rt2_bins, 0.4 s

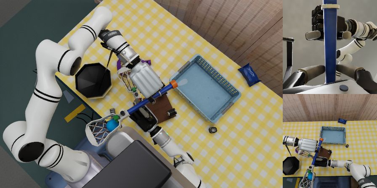R 317 90 274, 7 32 94, 25 91 -33, 17, tips -10 80 127, -9 122 133, -15 89 80, -33 88 75, -52 93 72. L 371 90 306, -2 -22 -98, -21 -95 21, 41, tips -7 69 130, -5 133 138, 5 90 80, 22 91 75, 41 97 72. Camera 210 -18 1110, 17 16 -97, 67 -74 0

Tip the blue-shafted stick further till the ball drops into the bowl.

0 125 132 127 127 129 135 255 128 128 128 128 128 128 128 128 128 128 128 128 128 128 128 128 127 124 131 129 128 154 128 128 128 128 128 128 128 128 128 128 128 128 128 128 128
